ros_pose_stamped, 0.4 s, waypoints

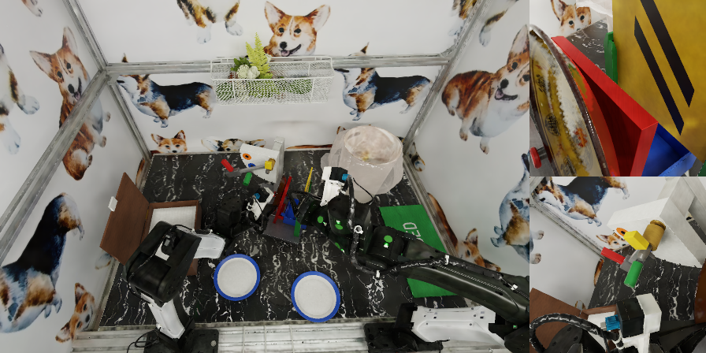R 268 -16 336, 83 51 -25, 24 -71 -66, 35. L 362 37 134, 56 -79 -26, -82 -57 -2, 3. Camera -128 69 894, 63 -1 -77, -3 -100 -1
right_pose: {position: {x: 0.2679, y: -0.0155, z: 0.3355}, orientation: {x: -0.786, y: 0.080, z: -0.488, w: 0.371}}
right_gripper: {position: 0.0347}
left_pose: {position: {x: 0.3623, y: 0.0365, z: 0.1344}, orientation: {x: 0.700, y: -0.372, z: 0.543, w: 0.275}}
left_gripper: {position: 0.0030}

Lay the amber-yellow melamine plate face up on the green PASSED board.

right_pose: {position: {x: 0.2681, y: -0.0154, z: 0.3355}, orientation: {x: -0.787, y: 0.080, z: -0.485, w: 0.372}}
right_gripper: {position: 0.0353}
left_pose: {position: {x: 0.3612, y: 0.0355, z: 0.1548}, orientation: {x: 0.700, y: -0.374, z: 0.542, w: 0.278}}
left_gripper: {position: 0.0000}
